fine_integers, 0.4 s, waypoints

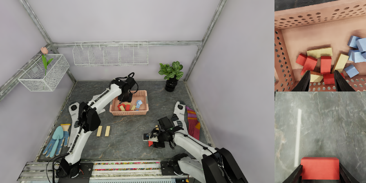R 147 -160 15, 1 53 -85, 100 1 2, 58. L 435 18 93, 24 0 -97, -13 -99 -3, 43. Camera -50 -63 790, 64 -1 -77, -2 -100 0
14737,-16010,1525,-18924,-19211,-5638,5845,43454,1750,9310,-30961,2152,-3755,4330

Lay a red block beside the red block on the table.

14837,-15970,1507,-18914,-19231,-5712,1666,40900,1034,8917,-31136,2049,-2015,4265
